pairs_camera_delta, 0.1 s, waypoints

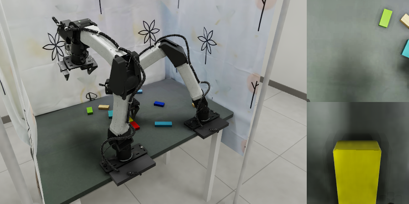R -124 80 1297, 1 86 51, 85 -28 45, 44. L -319 -115 1074, -26 58 78, 81 -31 50, 94. Camera 762, 0 -85 -52

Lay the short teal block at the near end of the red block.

R: position x=-4 y=-44 z=-15 rotation rx=+0.0 ry=+0.6 rz=-0.3 grip=+1 | L: position x=+2 y=+3 z=+5
